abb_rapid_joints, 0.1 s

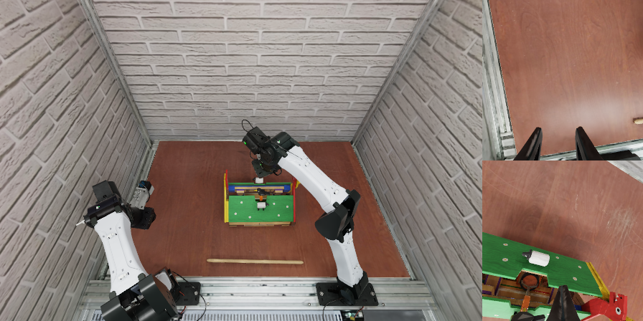R joints 43 125 138 -86 21 17, 384 -38 236, 43 -8 -90, 32 -92 23, 0. L joints 35 62 59 -68 18 43, 210 388 186, 41 -8 -91, -18 -98 0, 31. Camera -118 65 903, 63 0 -78, 0 -100 0
T_ROB_R: MoveAbsJ [42.5,124.6,138.2,-86.5,21.1,17.4], vmax, fine, tool0;
T_ROB_R: g_MoveTo 0.0;
T_ROB_L: MoveAbsJ [34.7,62.2,58.9,-68.2,17.7,42.7], vmax, fine, tool0;
T_ROB_L: g_MoveTo 31.3;

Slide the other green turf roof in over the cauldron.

T_ROB_R: MoveAbsJ [32.9,124.9,132.9,-88.2,7.2,-6.4], vmax, fine, tool0;
T_ROB_L: g_MoveTo 31.9;
